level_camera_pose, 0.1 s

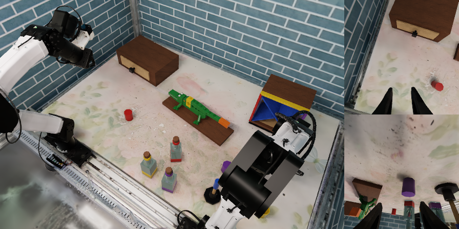R 248 730 376, -32 91 25, -36 13 -93, 59. L -317 591 719, 19 82 54, 94 1 -34, 29. Camera 817, 0 78 62, 100 0 0
R562682344468591525464513407059 L421648430519582554594501466029

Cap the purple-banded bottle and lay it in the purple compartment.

R555682342455587521457499410059 L421648430519582553594501466030
